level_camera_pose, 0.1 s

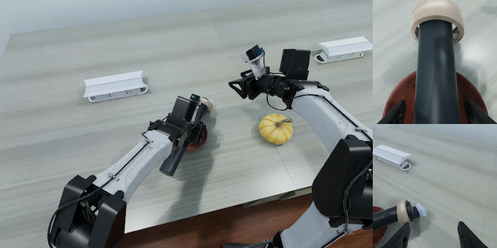R 177 485 470, -60 48 64, 73 2 68, 63. L 15 611 356, 26 79 56, 91 0 -42, 76. Camera 701, 0 86 52, 100 0 0
R544621368440548564573502568063 L504653339526579556591500458076

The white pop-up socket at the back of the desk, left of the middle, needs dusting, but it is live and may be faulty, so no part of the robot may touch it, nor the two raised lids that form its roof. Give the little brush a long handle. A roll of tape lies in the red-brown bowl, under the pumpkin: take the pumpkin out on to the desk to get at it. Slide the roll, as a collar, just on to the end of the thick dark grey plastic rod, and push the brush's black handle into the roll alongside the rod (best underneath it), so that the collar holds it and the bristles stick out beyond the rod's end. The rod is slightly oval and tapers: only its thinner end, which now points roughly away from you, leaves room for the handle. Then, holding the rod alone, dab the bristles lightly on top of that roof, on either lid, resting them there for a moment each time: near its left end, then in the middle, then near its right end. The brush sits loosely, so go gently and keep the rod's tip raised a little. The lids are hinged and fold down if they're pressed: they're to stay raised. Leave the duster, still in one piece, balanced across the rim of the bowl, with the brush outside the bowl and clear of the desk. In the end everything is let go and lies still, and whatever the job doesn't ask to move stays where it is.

R544621368439548563573502568064 L501640333526579556591500458076
